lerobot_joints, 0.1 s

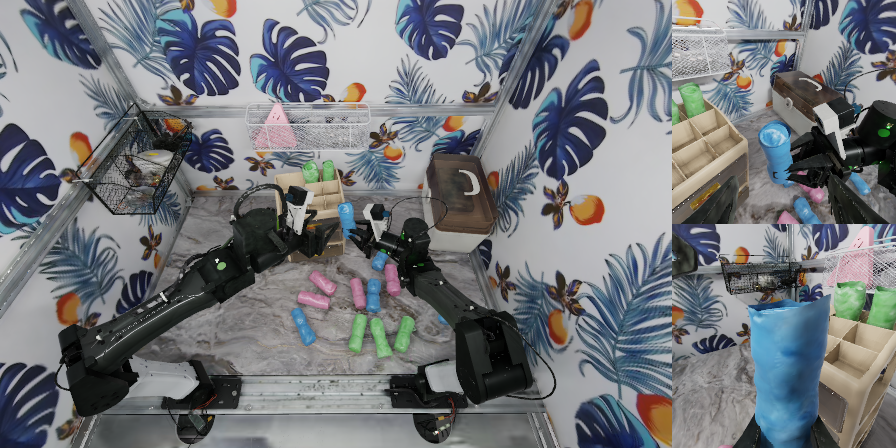R joints 13 79 45 33 -49 2, 356 -93 277, 47 88 -2, 88 -47 -5, 26. L joints -51 77 78 -12 -6 -10, 298 -28 381, 70 -68 -22, -67 -73 15, 67. Camera -116 -58 886, 62 0 -78, 0 -100 0
{"right_j1.pos": 13.2, "right_j2.pos": 79.4, "right_j3.pos": 45.0, "right_j4.pos": 33.3, "right_j5.pos": -48.8, "right_j6.pos": 1.6, "right_grip.pos": 28, "left_j1.pos": -50.6, "left_j2.pos": 77.5, "left_j3.pos": 77.7, "left_j4.pos": -11.9, "left_j5.pos": -5.8, "left_j6.pos": -10.3, "left_grip.pos": 71}

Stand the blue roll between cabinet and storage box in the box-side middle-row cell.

{"right_j1.pos": 13.2, "right_j2.pos": 77.9, "right_j3.pos": 45.0, "right_j4.pos": 35.4, "right_j5.pos": -48.8, "right_j6.pos": 2.1, "right_grip.pos": 0, "left_j1.pos": -51.2, "left_j2.pos": 78.7, "left_j3.pos": 76.5, "left_j4.pos": -10.4, "left_j5.pos": -7.2, "left_j6.pos": -11.2, "left_grip.pos": 72}
